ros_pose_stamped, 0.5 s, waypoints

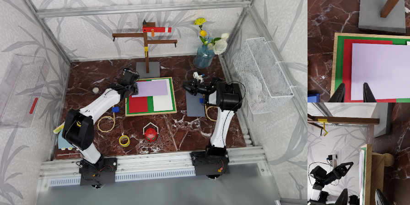R 431 -217 92, 35 94 -1, 3 -2 -100, 40. L 398 108 137, 58 -7 -81, 1 -100 10, 27. Camera -135 4 987, 45 -2 -89, -7 -100 -1
right_pose: {position: {x: 0.4307, y: -0.2174, z: 0.0922}, orientation: {x: -0.700, y: 0.115, z: -0.138, w: 0.691}}
right_gripper: {position: 0.0402}
left_pose: {position: {x: 0.3985, y: 0.1075, z: 0.1374}, orientation: {x: 0.952, y: 0.018, z: 0.304, w: 0.045}}
left_gripper: {position: 0.0267}

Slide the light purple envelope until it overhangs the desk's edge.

right_pose: {position: {x: 0.4344, y: -0.2195, z: 0.0903}, orientation: {x: -0.697, y: 0.119, z: -0.120, w: 0.697}}
right_gripper: {position: 0.0400}
left_pose: {position: {x: 0.3972, y: 0.1077, z: 0.1356}, orientation: {x: 0.953, y: 0.021, z: 0.300, w: 0.045}}
left_gripper: {position: 0.0255}
